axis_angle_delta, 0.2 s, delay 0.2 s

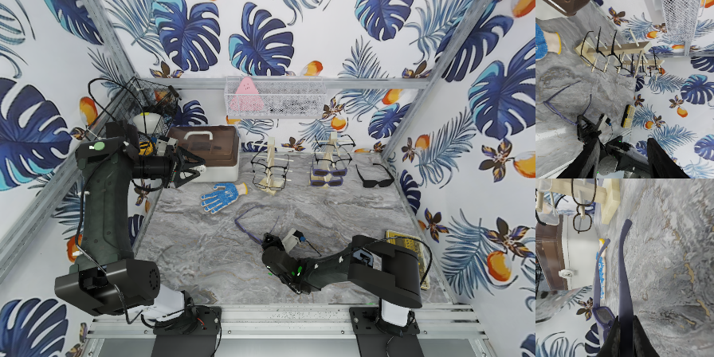R 258 60 54, 83 35 -42, -32 -32 -89, 12. L 337 257 356, 44 -74 -51, 17 -49 86, 47. Camera -53 61 794, 62 0 -78, 0 -100 0

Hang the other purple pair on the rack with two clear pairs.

right position: 0.7 -1.7 11.8; rotation: -0.04 -0.10 0.99 11.9; gripper: 0.0
left rotation: 0.86 -0.22 0.46 0.1; gripper: 4.7
